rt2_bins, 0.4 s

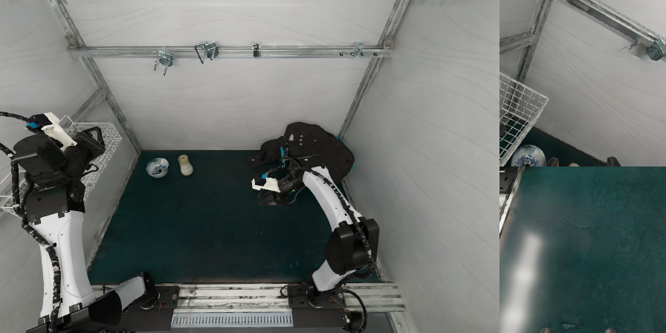R 268 -105 235, -8 73 -67, 100 9 -1, 32. L 333 391 496, 99 14 -7, 16 -88 45, 32. Camera -129 -54 883, 65 -1 -76, -1 -100 0

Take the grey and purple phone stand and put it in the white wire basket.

0 128 128 128 128 128 128 164 125 117 131 128 128 133 167
